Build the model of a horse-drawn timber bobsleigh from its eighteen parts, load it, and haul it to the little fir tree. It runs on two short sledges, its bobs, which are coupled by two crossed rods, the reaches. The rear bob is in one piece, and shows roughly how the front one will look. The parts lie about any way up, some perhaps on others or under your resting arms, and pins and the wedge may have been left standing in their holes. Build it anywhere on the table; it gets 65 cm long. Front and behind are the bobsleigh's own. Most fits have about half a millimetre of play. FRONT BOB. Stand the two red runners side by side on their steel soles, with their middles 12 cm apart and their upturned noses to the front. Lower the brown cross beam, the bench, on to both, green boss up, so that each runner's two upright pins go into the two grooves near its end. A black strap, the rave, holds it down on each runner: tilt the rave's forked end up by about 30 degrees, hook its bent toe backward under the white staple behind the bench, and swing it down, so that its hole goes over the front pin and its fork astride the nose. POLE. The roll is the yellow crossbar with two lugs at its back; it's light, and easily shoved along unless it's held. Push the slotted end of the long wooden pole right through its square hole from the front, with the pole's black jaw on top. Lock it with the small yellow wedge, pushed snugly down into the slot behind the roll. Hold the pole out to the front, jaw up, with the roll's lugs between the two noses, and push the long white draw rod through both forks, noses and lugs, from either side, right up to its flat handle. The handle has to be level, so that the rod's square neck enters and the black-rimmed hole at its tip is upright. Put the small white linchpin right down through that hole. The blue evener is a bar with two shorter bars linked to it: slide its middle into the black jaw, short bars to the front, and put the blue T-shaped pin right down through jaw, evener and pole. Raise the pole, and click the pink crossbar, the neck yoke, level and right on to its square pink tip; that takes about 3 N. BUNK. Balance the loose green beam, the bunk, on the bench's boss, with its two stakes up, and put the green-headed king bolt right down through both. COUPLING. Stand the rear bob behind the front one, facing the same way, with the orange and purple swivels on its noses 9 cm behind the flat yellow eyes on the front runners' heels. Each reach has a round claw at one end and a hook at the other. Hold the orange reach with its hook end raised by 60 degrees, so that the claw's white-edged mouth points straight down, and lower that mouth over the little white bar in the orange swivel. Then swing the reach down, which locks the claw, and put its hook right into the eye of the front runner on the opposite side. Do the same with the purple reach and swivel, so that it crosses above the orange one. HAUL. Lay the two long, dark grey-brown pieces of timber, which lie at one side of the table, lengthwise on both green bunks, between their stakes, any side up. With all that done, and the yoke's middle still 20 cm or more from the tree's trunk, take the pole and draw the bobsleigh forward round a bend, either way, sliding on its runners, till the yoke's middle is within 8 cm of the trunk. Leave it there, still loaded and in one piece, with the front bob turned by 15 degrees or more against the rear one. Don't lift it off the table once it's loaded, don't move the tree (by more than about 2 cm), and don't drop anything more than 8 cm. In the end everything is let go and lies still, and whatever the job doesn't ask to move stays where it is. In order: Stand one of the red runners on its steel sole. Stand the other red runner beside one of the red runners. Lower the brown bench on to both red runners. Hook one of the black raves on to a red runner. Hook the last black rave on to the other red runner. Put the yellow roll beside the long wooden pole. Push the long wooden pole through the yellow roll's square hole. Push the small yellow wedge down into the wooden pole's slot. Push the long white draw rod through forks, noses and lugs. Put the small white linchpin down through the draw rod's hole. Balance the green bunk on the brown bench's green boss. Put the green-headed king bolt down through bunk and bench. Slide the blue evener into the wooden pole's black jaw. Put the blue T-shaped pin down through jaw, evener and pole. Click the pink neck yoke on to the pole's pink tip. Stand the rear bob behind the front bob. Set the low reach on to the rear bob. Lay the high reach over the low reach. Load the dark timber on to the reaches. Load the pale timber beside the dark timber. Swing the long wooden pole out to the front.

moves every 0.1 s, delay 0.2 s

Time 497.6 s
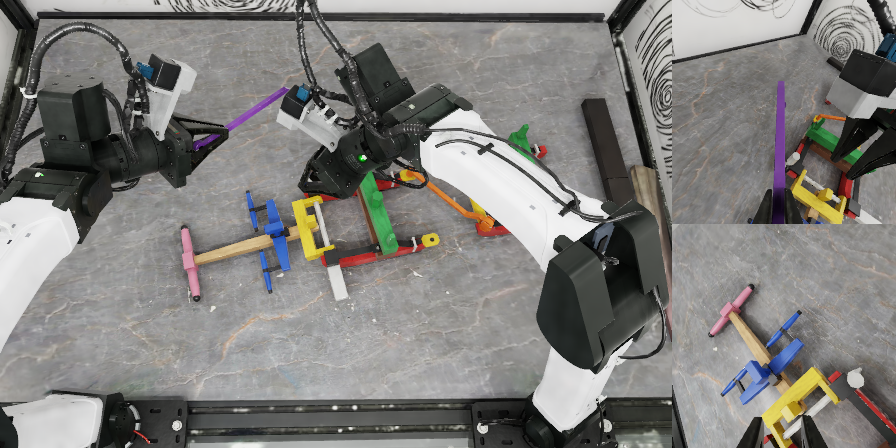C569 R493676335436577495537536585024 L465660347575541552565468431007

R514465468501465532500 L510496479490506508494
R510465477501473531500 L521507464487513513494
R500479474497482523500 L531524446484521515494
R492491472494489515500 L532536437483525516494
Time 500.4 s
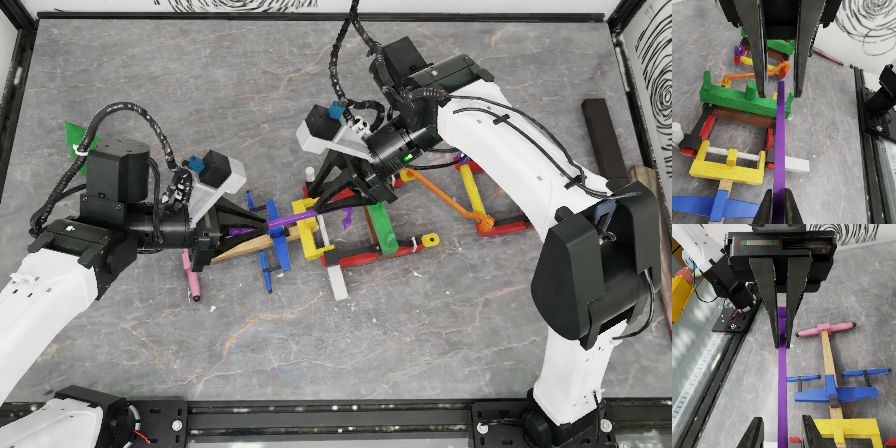C569 R495664323421547460473532591024 L479669316591537516528470409007

R486507498500502502500
R481511493
R477515489
R479514490
R483512492499501500500
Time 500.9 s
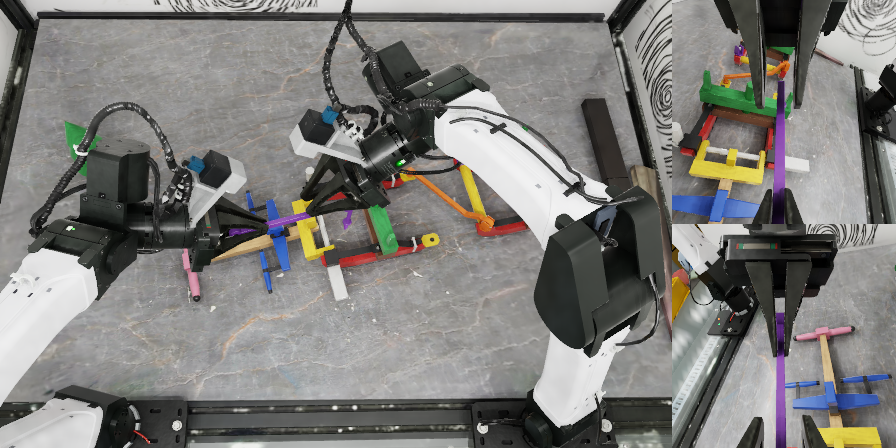C569 R492665321420546461473531591024 L479669316591537516528470409007

R489508497
R494506500
R498505501
R499506500
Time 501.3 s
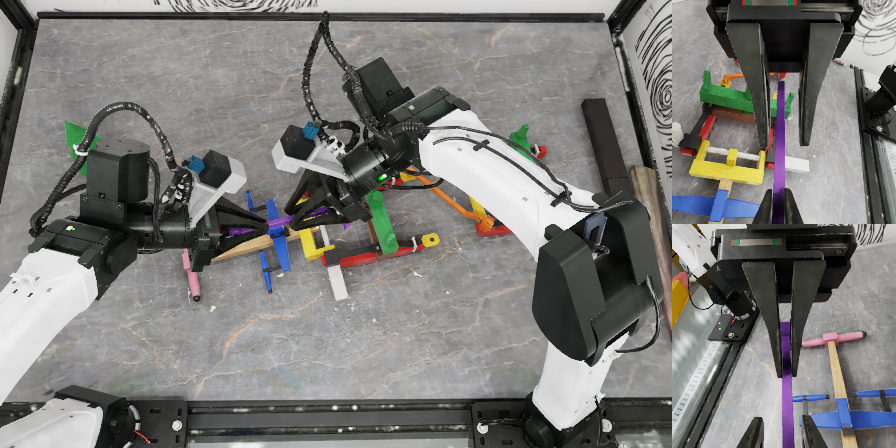C569 R487668318420545460473532591024 L479669316591537516528470409007

R500506499
R500506499
R500506499
R500504499500500499492
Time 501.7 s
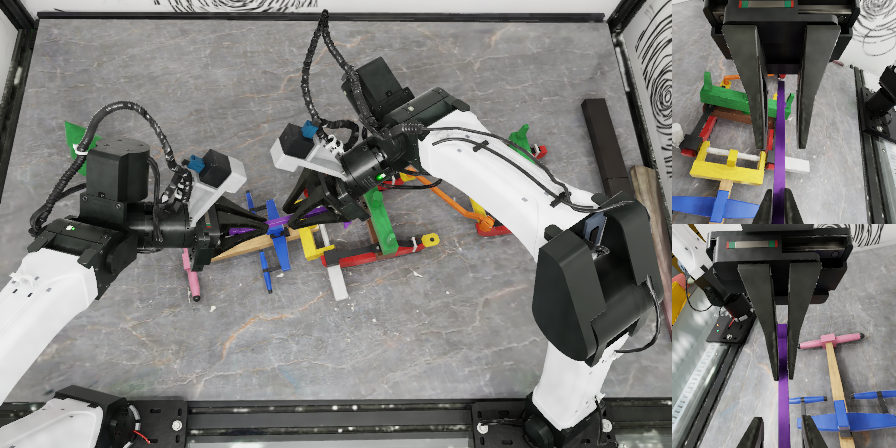C569 R487668319420545461474532591024 L479669316591537516528470409007

R500502499500500499492
R500502500500500499495
hold
hold
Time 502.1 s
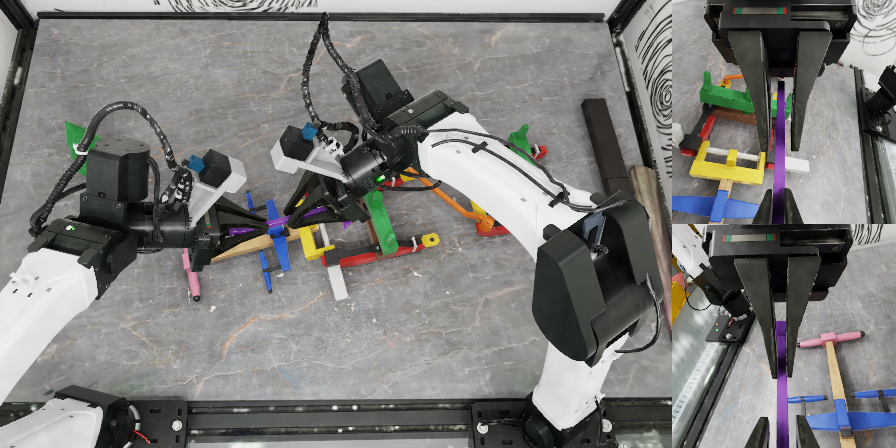C569 R487669319420545461474532591017 L479669316591537516528470409007

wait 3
R500500499500500500483
R500500499500500500483
R500500499500500500494
R500500499500500500494
